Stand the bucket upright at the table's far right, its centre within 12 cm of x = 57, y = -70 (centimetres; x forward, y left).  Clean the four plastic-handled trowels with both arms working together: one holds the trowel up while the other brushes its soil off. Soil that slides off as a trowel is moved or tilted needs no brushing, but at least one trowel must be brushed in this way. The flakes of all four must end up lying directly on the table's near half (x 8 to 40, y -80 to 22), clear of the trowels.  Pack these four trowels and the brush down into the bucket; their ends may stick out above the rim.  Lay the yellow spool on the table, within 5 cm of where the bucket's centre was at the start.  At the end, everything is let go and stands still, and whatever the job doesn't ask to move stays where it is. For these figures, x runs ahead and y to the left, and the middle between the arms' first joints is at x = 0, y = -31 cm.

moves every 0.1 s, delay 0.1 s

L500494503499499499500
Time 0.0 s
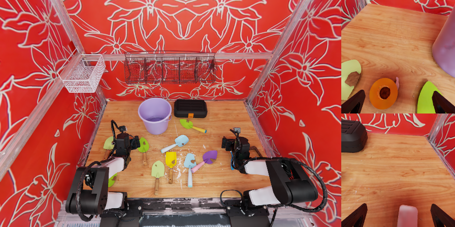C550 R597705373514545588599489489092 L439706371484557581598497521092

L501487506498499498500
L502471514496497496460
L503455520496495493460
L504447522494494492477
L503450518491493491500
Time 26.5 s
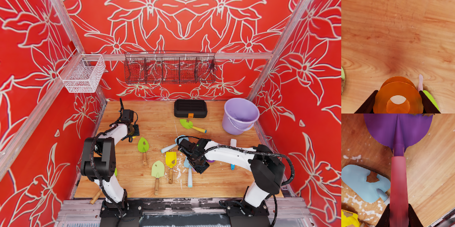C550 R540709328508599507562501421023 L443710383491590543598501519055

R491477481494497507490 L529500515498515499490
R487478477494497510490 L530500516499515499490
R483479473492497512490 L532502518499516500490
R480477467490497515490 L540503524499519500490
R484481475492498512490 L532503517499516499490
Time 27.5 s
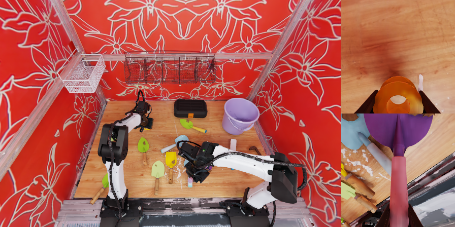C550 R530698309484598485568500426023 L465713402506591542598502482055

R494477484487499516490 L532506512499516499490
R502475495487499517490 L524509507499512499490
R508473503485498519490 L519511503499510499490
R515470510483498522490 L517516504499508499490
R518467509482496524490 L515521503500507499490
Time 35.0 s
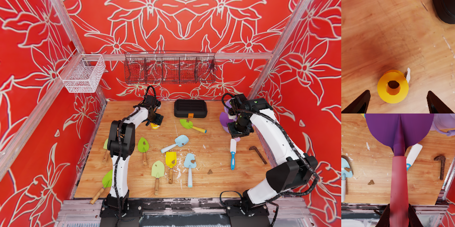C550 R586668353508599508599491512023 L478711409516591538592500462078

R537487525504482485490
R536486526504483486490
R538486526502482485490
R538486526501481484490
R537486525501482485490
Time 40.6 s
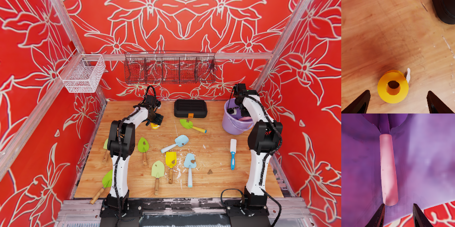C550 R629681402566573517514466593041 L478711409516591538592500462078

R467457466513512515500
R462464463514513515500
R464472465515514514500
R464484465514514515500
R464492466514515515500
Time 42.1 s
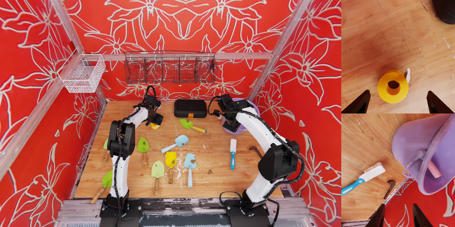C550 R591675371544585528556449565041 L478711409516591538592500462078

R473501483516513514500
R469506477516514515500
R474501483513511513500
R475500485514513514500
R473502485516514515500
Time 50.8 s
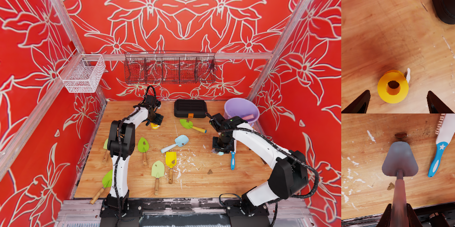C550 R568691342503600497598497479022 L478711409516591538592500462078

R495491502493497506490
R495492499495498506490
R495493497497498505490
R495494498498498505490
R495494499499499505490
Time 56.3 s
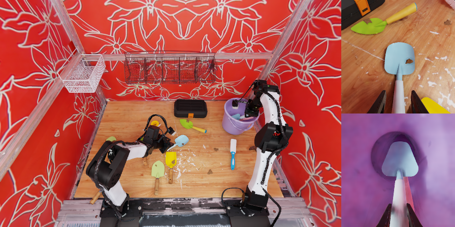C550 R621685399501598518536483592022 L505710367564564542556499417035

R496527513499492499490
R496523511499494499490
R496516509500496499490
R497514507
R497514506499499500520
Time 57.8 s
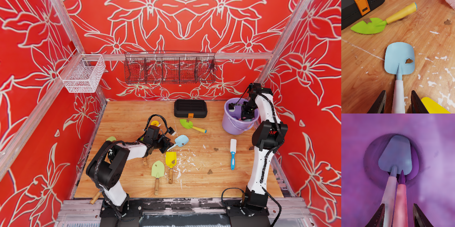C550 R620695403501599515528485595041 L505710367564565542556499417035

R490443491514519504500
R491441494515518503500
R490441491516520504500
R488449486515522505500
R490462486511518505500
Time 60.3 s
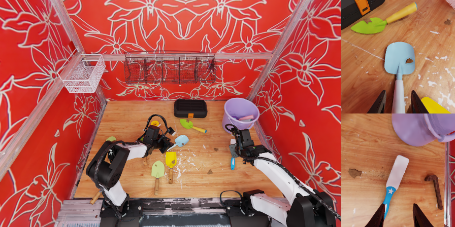C550 R597699350522583552596471506041 L505710367564565542556499417035

R502499497516517505500
R502498499515515504500
R502499498513513504500
R502498499512511504500
R502496500511510503500
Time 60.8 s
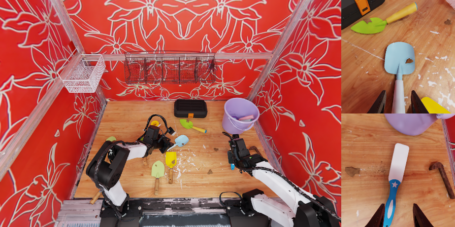C550 R596704345527579555596474491041 L505710367564565542556499417035

R502494501511509503500
R501495502510509503500
R502495501510509503500
R502496501510508502500
R502494502509507502500
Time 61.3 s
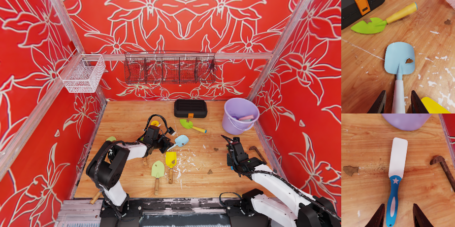C550 R595707343529577556596476484041 L505710367564565542556499417035

R503492504509506502500
R503490506508505502500
R503490506508504502500
R503490506507504501500
R502491505507504501500
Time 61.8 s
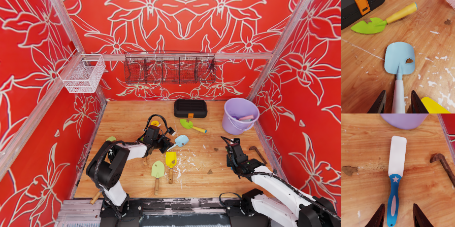C550 R595707342529576557596477481041 L505710367564565542556499417035

R502492505506503501500
R502495503504502501500
R501497502
hold
hold
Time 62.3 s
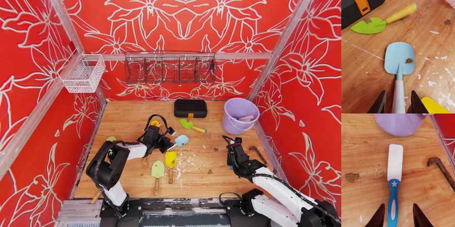C550 R595705343530573561595480477041 L505710367564565542556499417035

hold
R500506500 L501506500
R500512500 L502511500
R500523499 L503522500500501500500
R500530500 L503531499
R500530502 L502534498
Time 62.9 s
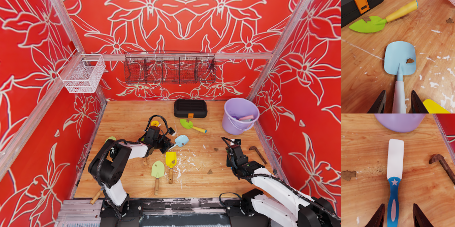C550 R596710343531574560595479478041 L506713367564565542556499417035

R498525505 L501531497
R497516508503500501500 L502521499
R497510509504500501500 L502515501503501499500
R497503508504500501500 L502509500503501499493
R498501506503500501500 L501506499502501499493
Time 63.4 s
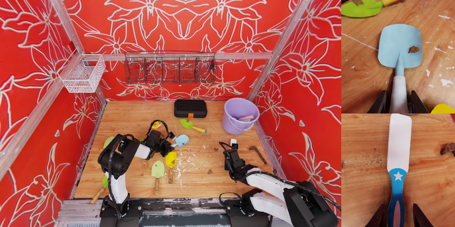C550 R596720342531575559595478478041 L506723367563566541555499417034

R499499504502500501460 L500505497501501499488
R500500502501500500460 L499505496501501500491
R500499500500499500479 L499504495500501500489
R500498500500499500479 L499503495500501500493
R500488500499499500479 L498501496499501500480
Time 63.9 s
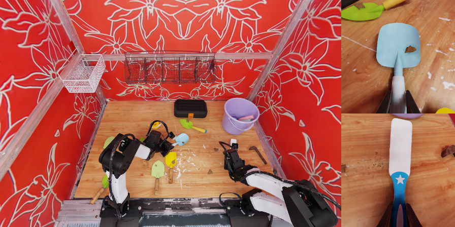C550 R596720343531573561595479477022 L506723368564564542555500417021

R500480500 L498499497499501501481
R497469500498496499490 L496489498499501501481
R495463501497493498490 L495480499
R492469498494486496490 L497468499499503501490
R489479495490480494490 L501456502501504500490
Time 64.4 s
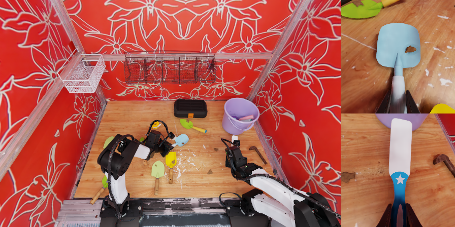C550 R595710344529572563596480478022 L506722366563566541555499416020

R486487493488475492490 L507460500502511500490
R484489495487472492490 L512471495501516501490
R483486499489470493490 L516489487500522503490
R483484501490470493490 L519500482499526504490
R482483502491469493490 L522506479499529504490
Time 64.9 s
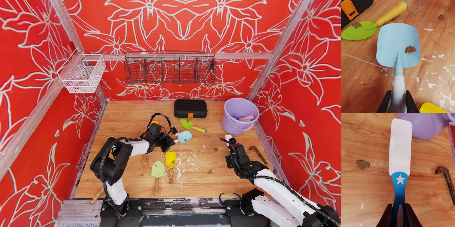C550 R592705343520577561595471506022 L509711368567567534543503410020

R481482502491468493490 L523509478498531505490
R481482502492468494490 L524508476498532504490
R481482502492468494490 L524506476499532503490
R481484501491467494490 L522505475499532502490
R481485500491467494490 L520505473498532501490
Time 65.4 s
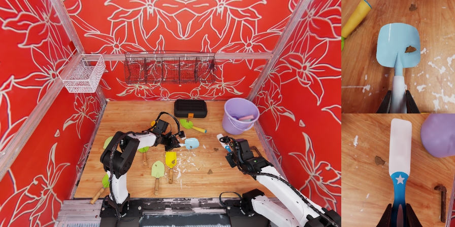C550 R587700343507581558585464539022 L518714364569572511510505401020

R481485500491467494490 L518504472497532500490
R481484499492467495490 L516502471497532499490
R482484499492467495490 L514500468496531497490
R482484498492467496490 L512499466495531496490
R482485498492467496490 L510497464494531495490
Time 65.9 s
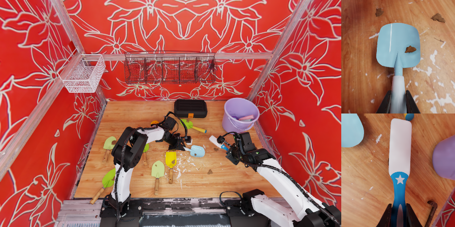C550 R584695344497586551563462568021 L526716359567573487474507404020

R482485497492467496490 L509494464493531494490
R482485496492467496490 L509491462493531493490
R482485495491467496490 L508488461492531492490
R483485495491467496490 L506487461491528492490
R484485494491468497490 L504486462490526493490
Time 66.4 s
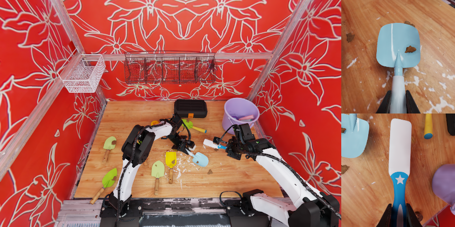C550 R580690346489591540533465588021 L532715352561571465441511420020

R484486493491468497490 L501487467490519495490
R485487492491468497490 L499488473490514496490
R485488491490468497490 L496490478490508498490
R485488490490467497490 L496492483490504498490
R485489489489467498490 L497493486490502499490
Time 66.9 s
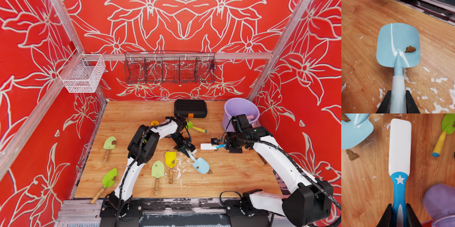C550 R577685347485595528499471596021 L534713346555568452426514434020

R485490488489468498490 L498494487491501499490
R484492487489468497490 L499494488491500499490
R485494486488468497490 L499495490492499500490
R487495487488468496490 L499496492494499500490
R489497487488468496490 L498498495496500501490
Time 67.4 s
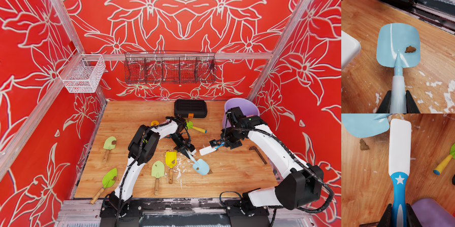C550 R573683349486598516465480591021 L534712343556564448425512435020

R490499487488470496490 L499500497
R492501486489471495490 L499501499
R495500486491479496490
R498499486492486498490
R499497487493492500490
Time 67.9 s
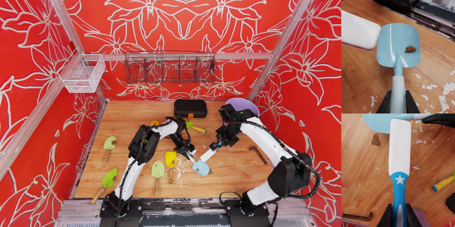C550 R571683349491599505438490578021 L533712342555563445425508434020

R499497488494495501490
R499497489494496501490
R498497489494497501490
R498498490494497501490
R498499492495498501490
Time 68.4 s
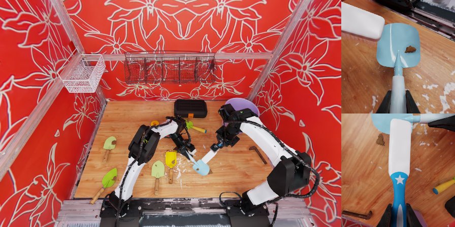C550 R571683348492600503435492575021 L533712342555563445425509434020

R498500493497499502490
R498500496
R498500498
hold
hold
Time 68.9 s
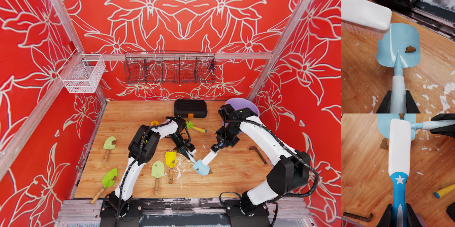C550 R571683346490600499434494575021 L533712342555563445425509434020

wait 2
R498502499500501498490
R496504498500501496490
R492509497501502492490
R490514497501504488490
R491518497501505488490
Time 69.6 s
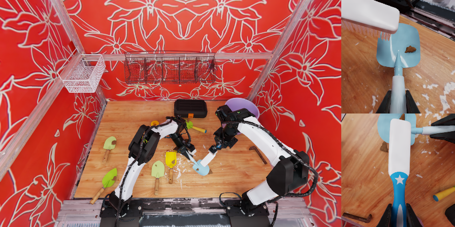C550 R568683344493600499432496573021 L533712342555563446425509434020

R493520500501506489490
R494519500501506492490
R493516500502506494490
R489511497502505496490
R486507496502504497490
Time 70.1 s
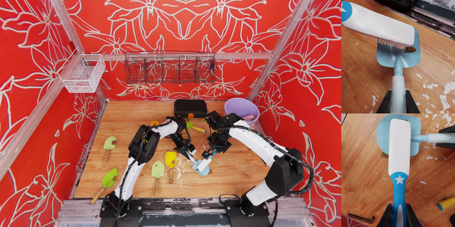C550 R563688341501600498433502574021 L533712342555563446425509434020

R484504494502504497490
R483503493502504498490
R484501492501504498490
R484499493501503499490 L501498499
R488491496500503499490 L501498499
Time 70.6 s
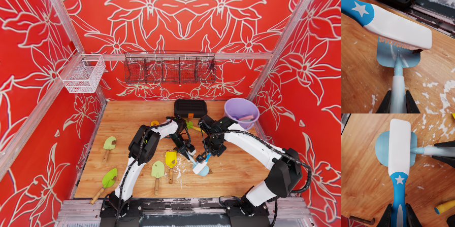C550 R557689337503600500434502575021 L533712342554565446424509435020

R492482499 L502497500498498498490
R506475509 L502497500498498498490
R521473517 L501498499
R528480519498502499490 L499499498
R526487515498500498490 L498500498
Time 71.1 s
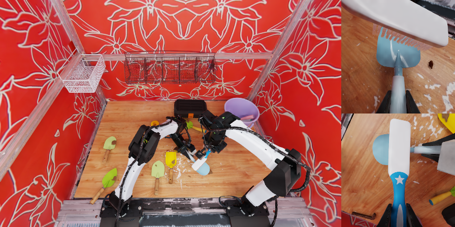C550 R557680340501600502436499577021 L534712342556563446425510435020

R518494509497497497490 L498501498
R513496507498497498490 L498500498
R511496508499498498490
R510496508
R509496508
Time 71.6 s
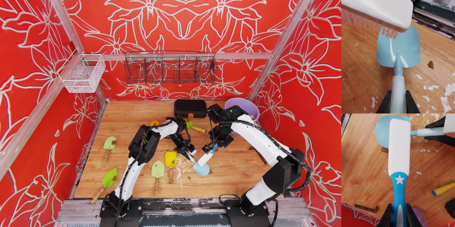C550 R564677343502600501436501577021 L534712342556563445425509434020

R509497509
R509497509
R507498508
R505499506
R504500504
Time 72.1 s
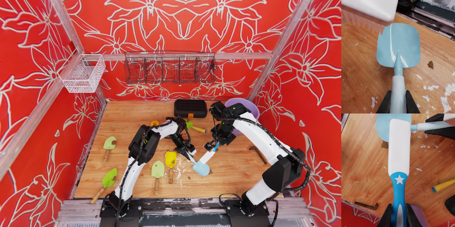C550 R566676345502600501436501577021 L534712342556563445425509434020

R503500504
R503500504
R502500504
R502500502
R502500501
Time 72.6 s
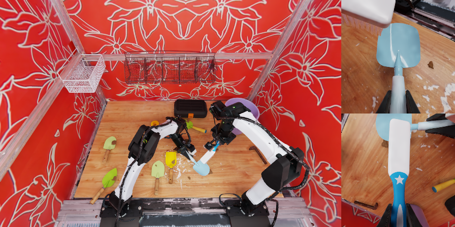C550 R566676346503600500436502577021 L534712342556563446425509434020

R502500501
hold
hold
hold
hold
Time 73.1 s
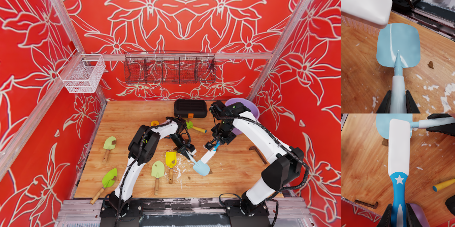C550 R567676346504600500436502577021 L534712342556563446425509434020

hold
R505495505501502501490 L502503501500498501490
R511491510503504501490 L505505502499495502490
R520485517506507501490 L509507505499490503490
R526481520507509501490 L512508508499486503490
R528480521508510501490 L516507510500484502490
R529479522509510501490 L517505512501483501490
